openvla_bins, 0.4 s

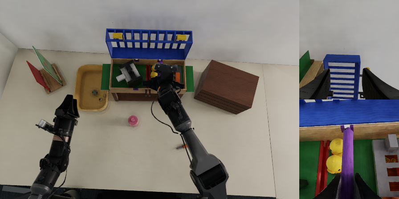R 47 -90 842, -8 -42 90, 99 8 13, 15. L -281 -1 716, 11 -94 32, 4 -32 -95, 37. Camera 1002, 3 -28 -96

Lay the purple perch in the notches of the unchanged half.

128 130 133 127 128 128 0 128 128 128 128 128 128 99
